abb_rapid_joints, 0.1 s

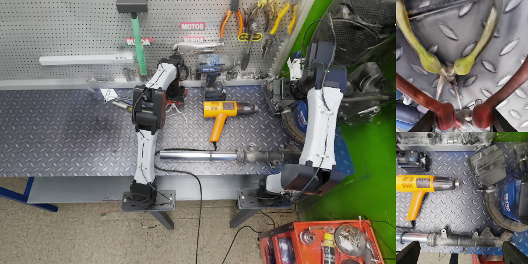R joints -12 78 99 -83 -6 -11, 282 -273 322, 48 0 -88, 1 -100 0, 92. L joints -13 132 112 -68 -4 -7, 447 141 52, 4 6 -100, -9 -99 -6, 58. Camera -196 45 949, 47 -2 -88, -2 -100 1
T_ROB_R: MoveAbsJ [-11.7,77.8,99.4,-83.2,-5.5,-11.1], vmax, fine, tool0;
T_ROB_R: g_MoveTo 92.2;
T_ROB_L: MoveAbsJ [-12.9,132.4,111.7,-67.5,-4.0,-7.2], vmax, fine, tool0;
T_ROB_L: g_MoveTo 58.0;

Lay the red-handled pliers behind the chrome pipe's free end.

T_ROB_L: MoveAbsJ [-12.8,130.5,111.3,-67.9,-3.7,-7.1], vmax, fine, tool0;
T_ROB_L: g_MoveTo 16.9;
